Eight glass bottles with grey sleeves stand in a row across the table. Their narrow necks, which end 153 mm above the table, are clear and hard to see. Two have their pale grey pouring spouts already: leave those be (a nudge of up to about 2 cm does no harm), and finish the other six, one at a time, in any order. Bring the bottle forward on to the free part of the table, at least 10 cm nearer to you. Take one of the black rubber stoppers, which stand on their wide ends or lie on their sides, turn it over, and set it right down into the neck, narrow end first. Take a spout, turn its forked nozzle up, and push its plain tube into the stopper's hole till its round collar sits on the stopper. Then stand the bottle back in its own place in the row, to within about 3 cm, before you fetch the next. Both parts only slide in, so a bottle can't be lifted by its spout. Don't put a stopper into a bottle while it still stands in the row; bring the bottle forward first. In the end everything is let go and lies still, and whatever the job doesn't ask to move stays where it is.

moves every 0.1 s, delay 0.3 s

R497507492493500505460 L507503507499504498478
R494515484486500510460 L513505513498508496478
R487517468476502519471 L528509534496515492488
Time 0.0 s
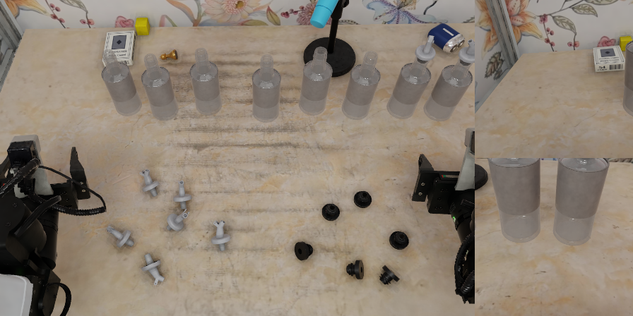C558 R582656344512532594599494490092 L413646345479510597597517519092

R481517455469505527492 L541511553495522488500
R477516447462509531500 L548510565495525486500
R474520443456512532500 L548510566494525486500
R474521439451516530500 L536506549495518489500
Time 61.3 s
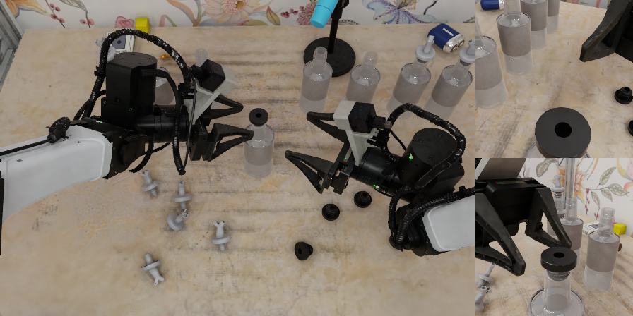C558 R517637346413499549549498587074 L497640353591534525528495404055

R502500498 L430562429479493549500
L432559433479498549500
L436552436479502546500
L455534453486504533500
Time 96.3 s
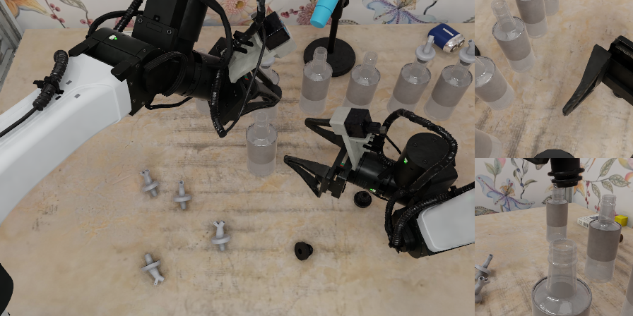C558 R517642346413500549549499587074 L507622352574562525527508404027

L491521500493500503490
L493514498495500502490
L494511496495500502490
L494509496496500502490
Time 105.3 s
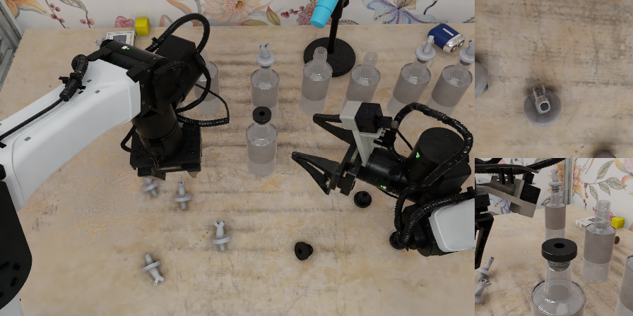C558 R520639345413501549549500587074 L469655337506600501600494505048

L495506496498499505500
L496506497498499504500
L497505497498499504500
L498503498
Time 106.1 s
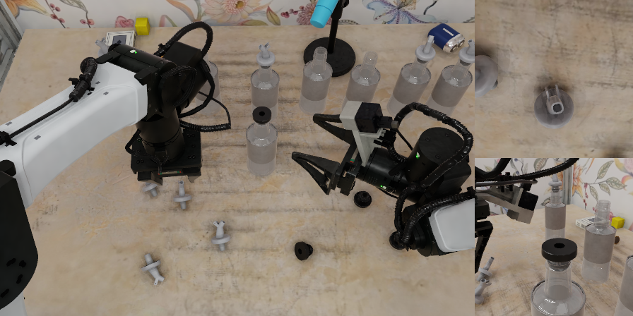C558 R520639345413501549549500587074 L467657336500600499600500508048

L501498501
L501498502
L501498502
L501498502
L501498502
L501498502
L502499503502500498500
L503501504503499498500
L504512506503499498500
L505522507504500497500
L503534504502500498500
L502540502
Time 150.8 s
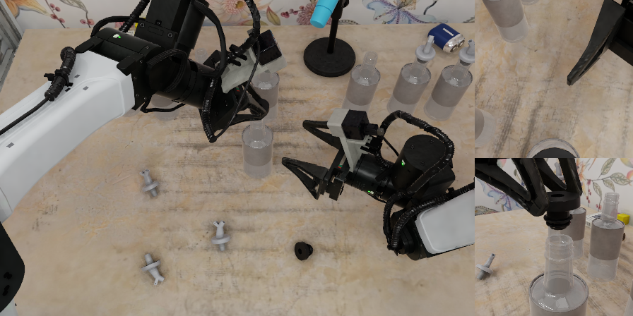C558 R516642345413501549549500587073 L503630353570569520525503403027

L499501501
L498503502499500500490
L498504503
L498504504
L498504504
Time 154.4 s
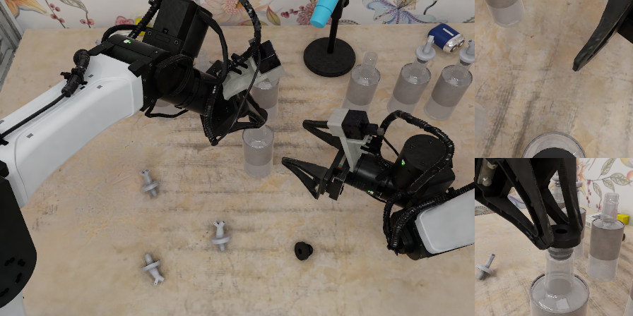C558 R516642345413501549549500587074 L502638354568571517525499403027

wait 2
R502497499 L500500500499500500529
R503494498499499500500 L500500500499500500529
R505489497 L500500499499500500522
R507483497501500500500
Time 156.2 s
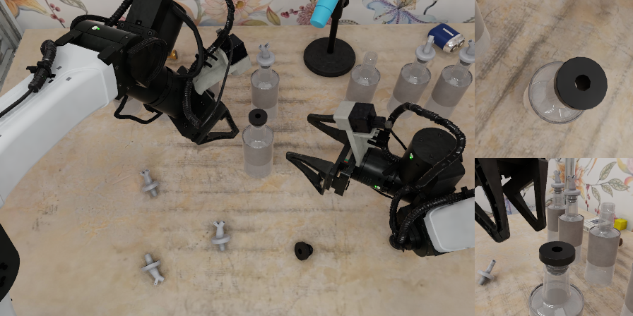C558 R517638345413500549549500587074 L488638351556582515554478419054

L459510486479455511500
L458511485480454512500
L458510486482454513500
L457512486483453514500
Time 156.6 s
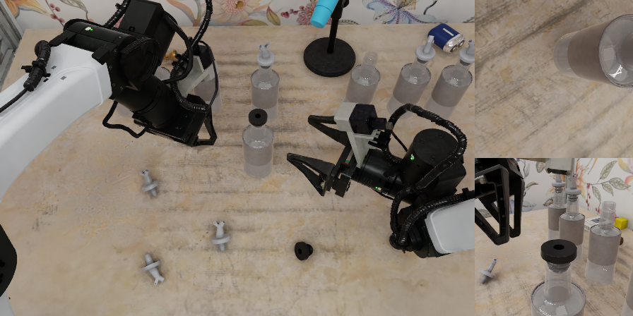C558 R518638345413501549549500587074 L477645348540591512584470454048

L457514486484453515500
L456517485485453516500
L459519485486457516500
L461521485487461516500
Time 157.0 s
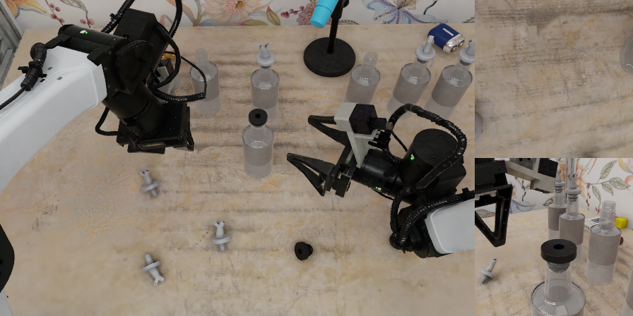C558 R518639345413501549549500587074 L467649346523597510597477499048

L470518487489473512500
L478512489492482509500
L486506491495490506500
L490503492496495505500
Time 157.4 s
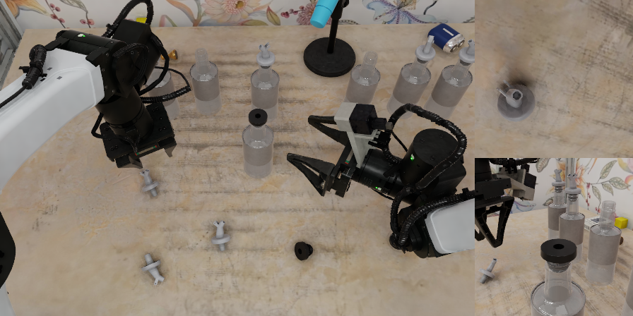C558 R518639345413501549549500587074 L458654344509599506593489536048

L491502492496497504500
L492502492496499504500
L492502492496499504500
L492502492496499504500
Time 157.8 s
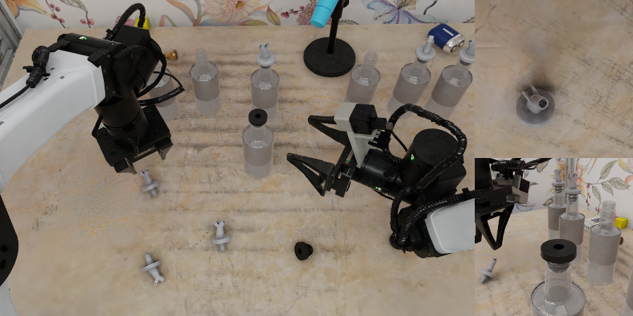C558 R518639345413501549549500587074 L454656344504600503587495549048

L494501493497499503500
L496501495
L497500497
L498500498
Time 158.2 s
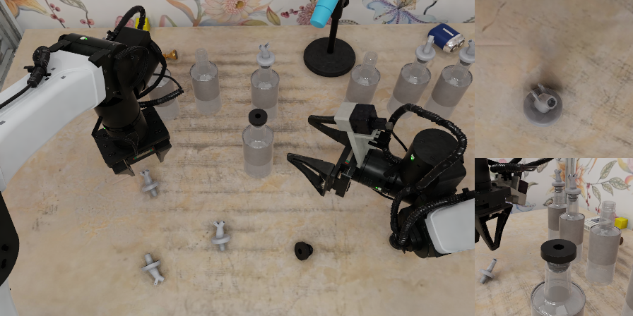C558 R518639345413501549549500587074 L453657343502600501587498550048

hold
hold
hold
hold
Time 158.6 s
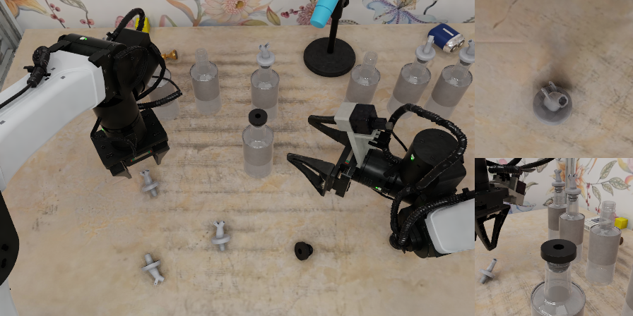C558 R518639345413501549549500587074 L452657342500600499587500550048

hold
L501500503502502499500
L501501505503504499500
L502511507504504499500
L503520511505504498500
L503529510505503498500
L504533511504503498500
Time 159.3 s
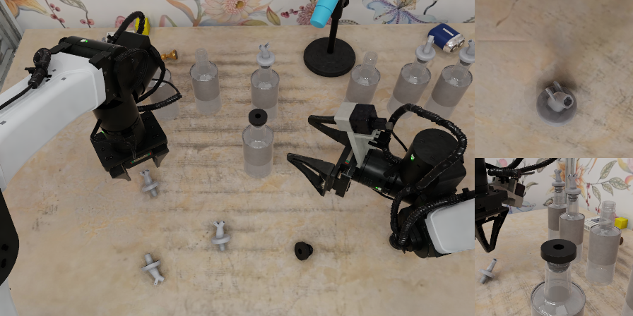C558 R518639345413501549549500587074 L452658341500600499587501550048

L503533509503502499500
L503531508502502499500
L503521506502502499500
L503513505502502499500
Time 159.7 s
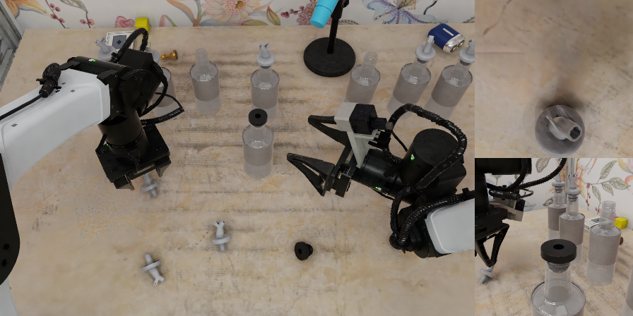C558 R518639345413501549549500587074 L452667341500600499587501549048

L503507506502502499500
L503504505502502499500
L502503505
L502503504
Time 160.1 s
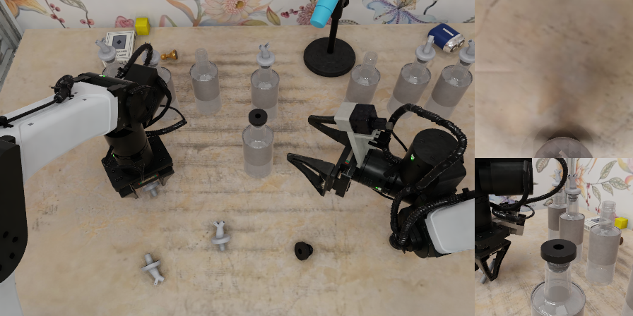C558 R518639345413501549549500587074 L452673340499600498587501549048

L502503504
L502503503
L502503503501502499464
L501503502500502500464
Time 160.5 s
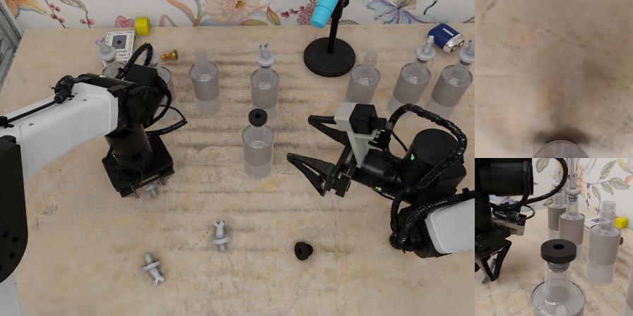C558 R518639345413501549549500587074 L452673341500600499587501549048

L501502501500501500480
L501501501500501500481
L501501501500500500481
L501501501
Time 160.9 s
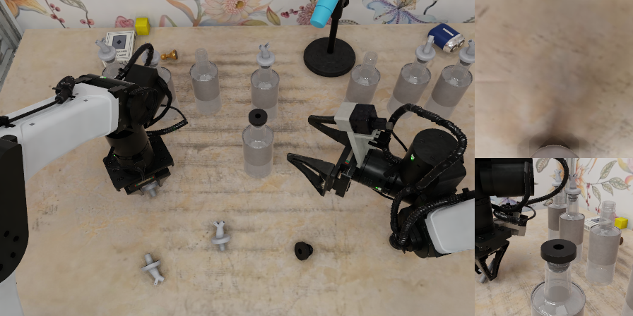C558 R518639345413501549549500587074 L452674341500600500588500548032

hold
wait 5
L501489497499502499490
L501477493497504499490
L511456498502512494490
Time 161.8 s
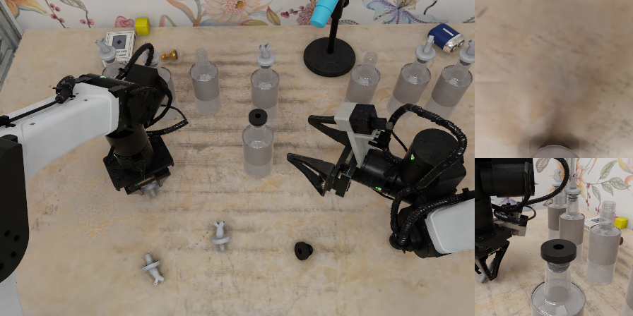C558 R518639345413501549549500587074 L452674341500600499588500547032

L520437503506520489490
L532432511516531484490
L541430517523538480490
L547434518528543480490
L551438522532545480490
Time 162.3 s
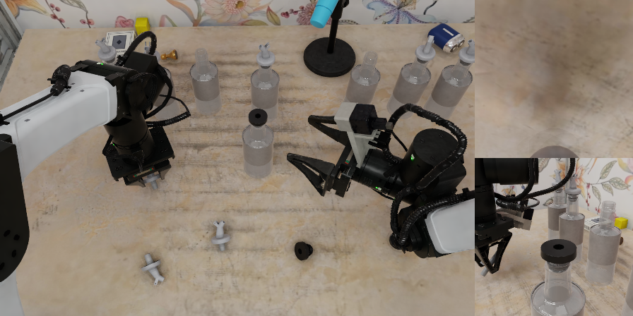C558 R518639345413501549549500587074 L455667344505600500592496538032

L550441520533545482490
L549439517535545483490
L547437514536545484490
L546435512538544485490
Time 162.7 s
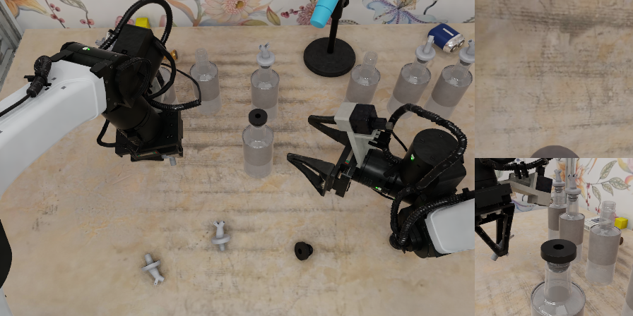C558 R518639345413501549549500587074 L466655348524596514597476498032

L545435510540543486490
L545434509541543487490
L545434507543542488490
L544434505544541488490
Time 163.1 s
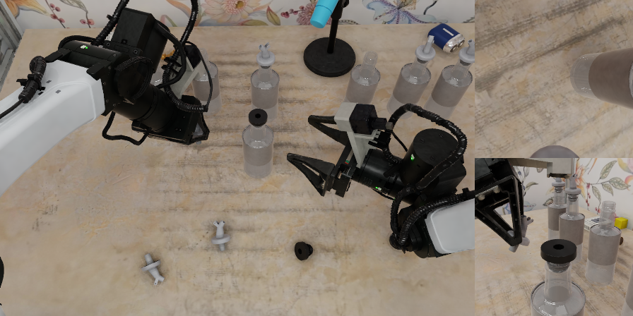C558 R518639345413501549549500587074 L477646352542588523586469459032

L543433505544539488490
L541432504544537488490
L534438502538530489490
L529443502532524490490
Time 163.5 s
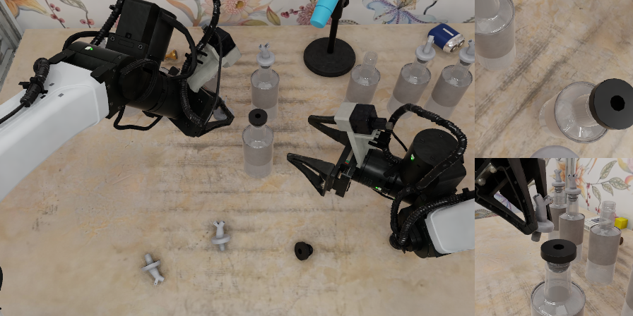C558 R518639345413501549549500587074 L489638355560575528560480422032

L520456500522516492490
L514467498514510494490
L511479496508507495490
L511487495504506496490
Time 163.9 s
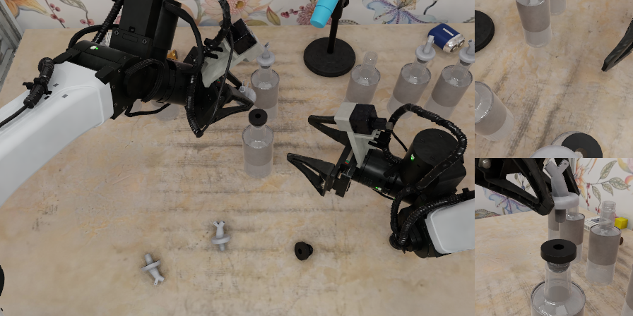C558 R518639345413501549549500587074 L498628357574561528533504406032

L511492495503505496490
L511495495502505497490
L508495491500505497490
L506497488498504498490
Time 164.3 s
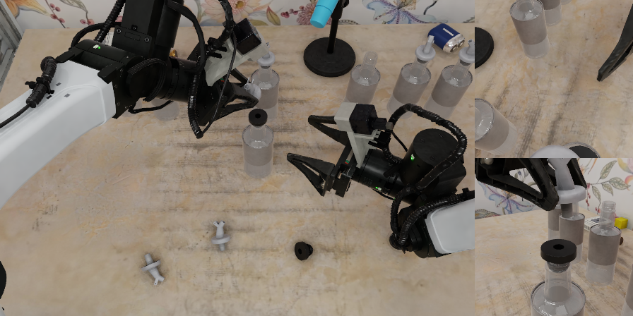C558 R518639345413501549549500587074 L500627357576559528529507405032

L504493488498504498490
L504491489499504498490
L504489490500504497490
L505487492501504497490
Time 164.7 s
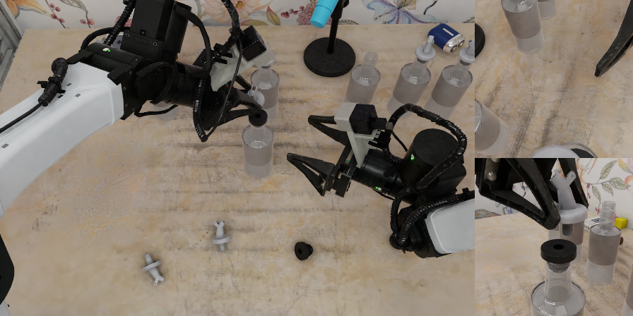C558 R518639345413501549549500587074 L501631356575561525528505404032

L505485493502504496490
L505485493502504496490
L505485494503503496490
L503486496503502497490
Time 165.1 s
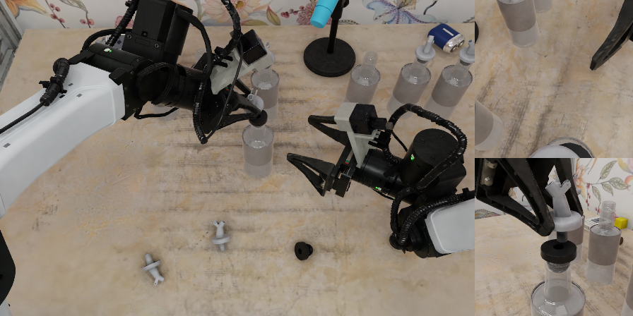C558 R518639345413501549549500587074 L501632355574563523528502404032

L502487497503501498490
L500488499503500498490
L499489499503500499490
L500491500
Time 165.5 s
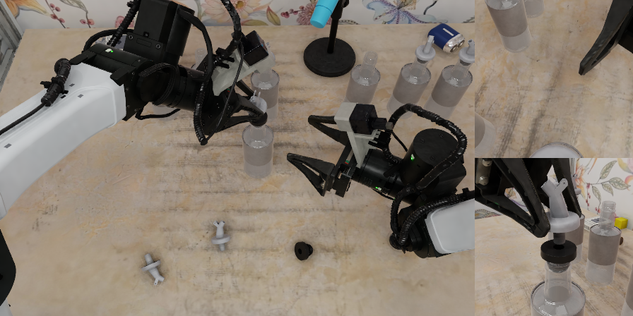C558 R518639345413501549549500587074 L502632354576561521525501403032

L500496501
hold
hold
hold
